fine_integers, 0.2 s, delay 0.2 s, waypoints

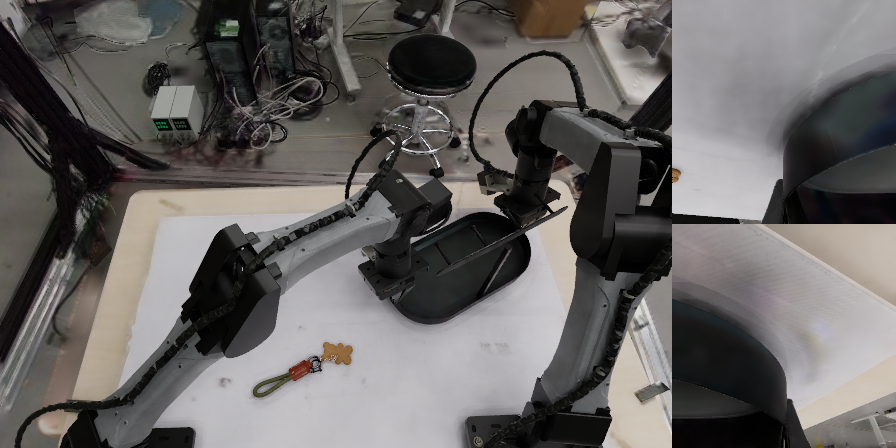R 360 -382 34, -27 -14 -95, 45 -89 0, 3. L 229 -120 37, -26 -12 -96, 43 -90 0, 3. Camera -24 -6 706, 52 -2 -85, -3 -100 0
36013,-38195,3443,29514,7080,-4550,317,22862,-11977,3685,29697,6743,-4423,293

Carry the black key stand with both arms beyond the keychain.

34542,-31990,6293,30109,5155,-4639,0,24722,-4271,6480,30195,4933,-4363,0
